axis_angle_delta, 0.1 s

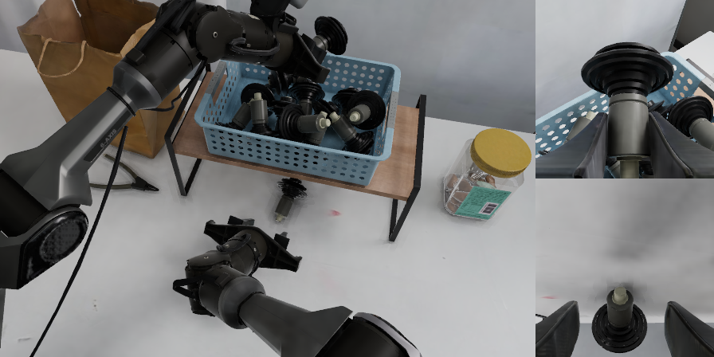R 367 25 41, 72 -16 -67, 20 98 -2, 56. L 541 1 303, 66 -50 -57, -59 -81 3, 26. Camera 22 -62 729, 55 13 -82, 24 -97 0

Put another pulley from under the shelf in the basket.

right position: 2.2 -0.5 0.9; rotation: 0.46 0.89 -0.05 3.2; gripper: 5.6
left position: -0.3 -0.9 -0.1; rotation: -0.66 0.59 0.46 14.9; gripper: 0.0
